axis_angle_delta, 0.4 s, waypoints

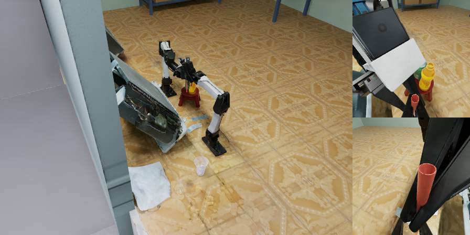R 3 -11 361, -39 84 -37, 91 40 -6, 23. L 9 -2 411, -35 -87 -36, -93 37 1, 5. Camera 871 1538 1460, -34 -69 -64, -89 45 0

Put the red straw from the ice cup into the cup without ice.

right position: 0.3 1.0 0.4; rotation: 0.68 -0.16 -0.72 2.7; gripper: 0.9
left rotation: -0.29 -0.60 -0.74 0.4; gripper: 0.0
